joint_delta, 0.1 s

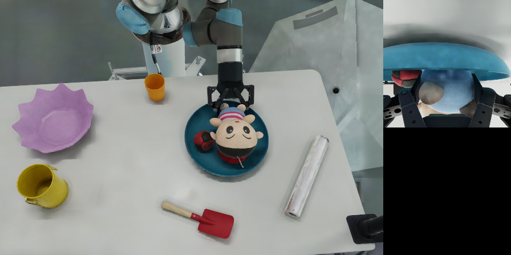R joints 180 -120 -150 31 45 231, 316 393 41, 71 36 -61, -45 89 1, 75. Camera 792 470 887, -42 -18 -89, -41 91 1

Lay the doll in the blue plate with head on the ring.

R503483501519496499513
